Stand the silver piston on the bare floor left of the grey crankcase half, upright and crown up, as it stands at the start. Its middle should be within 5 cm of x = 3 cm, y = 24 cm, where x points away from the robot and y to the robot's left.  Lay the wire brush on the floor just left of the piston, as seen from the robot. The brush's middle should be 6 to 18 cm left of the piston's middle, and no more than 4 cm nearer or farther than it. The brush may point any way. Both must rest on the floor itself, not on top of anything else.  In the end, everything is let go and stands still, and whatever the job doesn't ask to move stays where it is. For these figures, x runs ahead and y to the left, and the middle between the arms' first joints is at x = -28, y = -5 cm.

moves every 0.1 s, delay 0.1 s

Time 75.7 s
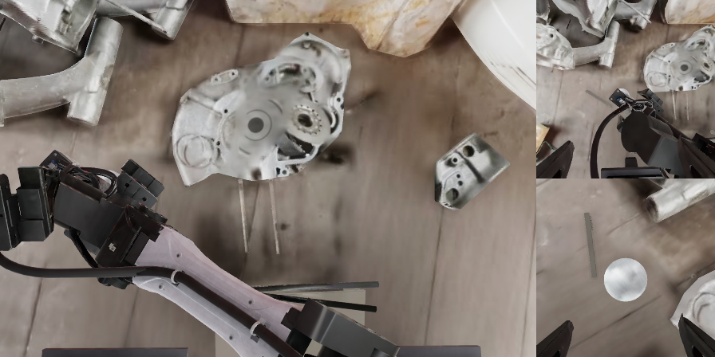C581 R443682272463587532565500576091 L438615271503589546600497499092

hold
hold
hold
hold
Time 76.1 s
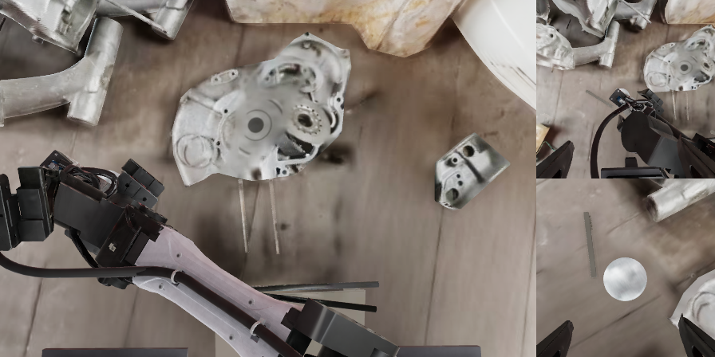C581 R443682272463587532565500576091 L438615271503589546600497499092

hold
hold
hold
hold
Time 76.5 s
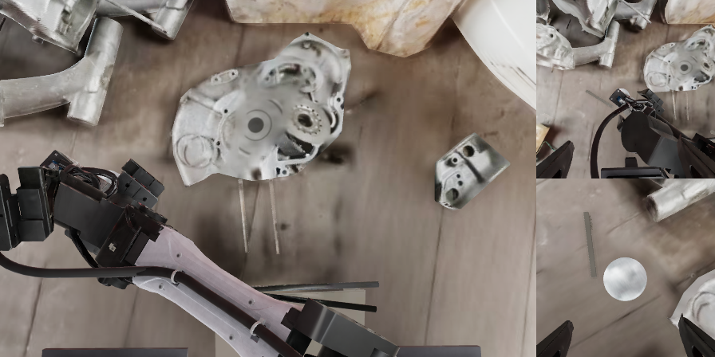C581 R443682272463587532565500576091 L438615271503589546600497499092

hold
hold
hold
hold
